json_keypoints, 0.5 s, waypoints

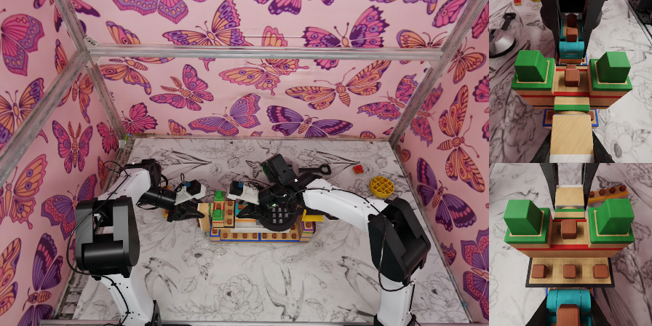R 319 75 128, 1 74 -68, 100 0 1, 31. L 320 194 126, 1 -83 -56, -100 0 -1, 31. Camera -116 71 879, 64 -1 -77, 0 -100 1
{"right": {"points": [318.1, -13.7, 209.3, 293.8, 74.7, 127.7, 344.9, 74.6, 128.5]}, "left": {"points": [319.1, 293.1, 193.8, 294.1, 193.8, 126.2, 345.3, 193.8, 126.6]}}

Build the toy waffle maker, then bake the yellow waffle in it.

{"right": {"points": [318.5, -19.3, 205.5, 301.5, 66.7, 121.6, 337.8, 66.2, 121.5]}, "left": {"points": [318.2, 293.3, 192.8, 301.2, 193.9, 125.3, 337.5, 194.0, 125.8]}}
